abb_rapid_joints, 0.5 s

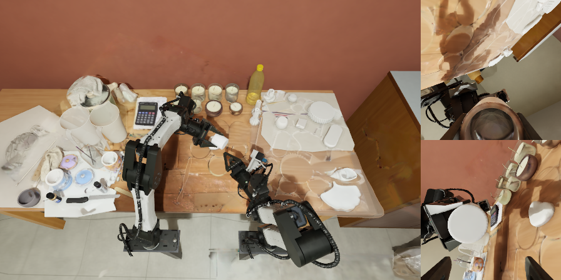R joints 21 74 3 68 -10 68, 290 -76 144, 85 52 -6, 14 -34 -93, 76. L joints -15 116 95 -59 61 -54, 358 -31 172, -15 -87 -48, 61 -46 65, 50. Camera -110 -14 948, 51 2 -86, 2 -100 -1
T_ROB_R: MoveAbsJ [21.3,74.2,3.0,67.8,-10.1,68.2], vmax, fine, tool0;
T_ROB_R: g_MoveTo 75.9;
T_ROB_L: MoveAbsJ [-15.4,115.7,95.1,-59.3,61.1,-54.3], vmax, fine, tool0;
T_ROB_L: g_MoveTo 50.4;

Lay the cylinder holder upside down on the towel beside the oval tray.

T_ROB_R: MoveAbsJ [22.9,75.7,3.6,75.4,-6.6,69.4], vmax, fine, tool0;
T_ROB_R: g_MoveTo 76.7;
T_ROB_L: MoveAbsJ [-15.3,115.6,94.0,-60.3,65.6,-54.0], vmax, fine, tool0;
T_ROB_L: g_MoveTo 35.3;
